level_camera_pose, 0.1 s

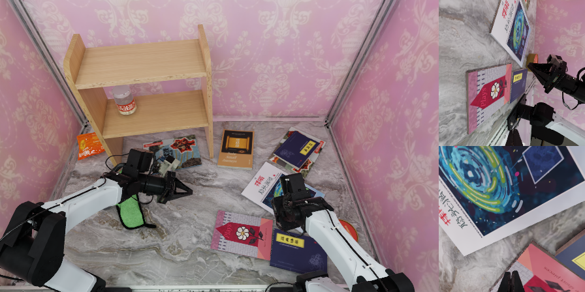R 198 801 367, -11 91 39, 26 41 -88, 0. L -95 731 405, 90 44 4, 44 -90 0, 0. Camera 877, 0 78 63, 100 0 0
R549700342489591539526541412000 L476683351590544504544410500000

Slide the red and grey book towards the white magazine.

R553703341492591541518542411000
